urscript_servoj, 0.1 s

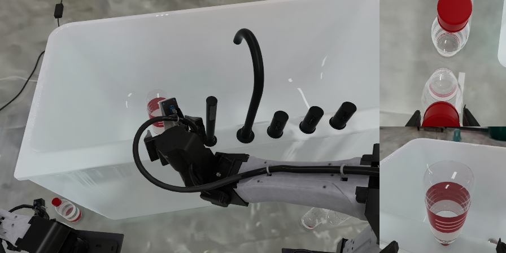R joints 69 99 61 11 38 16, 269 98 756, 82 44 -36, 47 -88 1, 91. L joints 77 179 66 38 22 55, 127 597 224, 41 16 -90, 33 -94 -2, 38. Camera -84 -4 1285, 56 8 -83, 9 -100 -4
servoj([1.1957, 1.7231, 1.0561, 0.1988, 0.6579, 0.2871]) # right
rq_move(2) # right
servoj([1.3455, 3.1289, 1.1567, 0.6630, 0.3791, 0.9563]) # left
rq_move(148) # left

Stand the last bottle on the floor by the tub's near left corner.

rq_move(0) # right
servoj([1.3345, 3.1870, 1.1742, 0.6604, 0.3672, 0.9548]) # left
rq_move(178) # left
